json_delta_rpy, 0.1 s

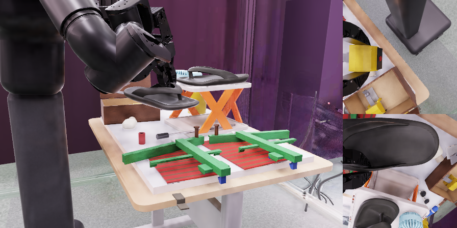R 367 -54 188, 38 28 -88, 80 39 46, 10. L 205 168 187, 0 -2 -100, 65 76 -1, 54. Camera 0 -954 336, 37 90 -24, 92 -38 0

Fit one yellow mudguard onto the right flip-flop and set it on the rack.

{"right": {"position": {"x": -0.6, "y": 0.5, "z": -0.5}, "grip": 0.00}, "left": {"position": {"x": -0.1, "y": -0.4, "z": 0.9}, "rotation": {"roll": 0.0, "pitch": 0.1, "yaw": -1.3}, "grip": 0.14}}
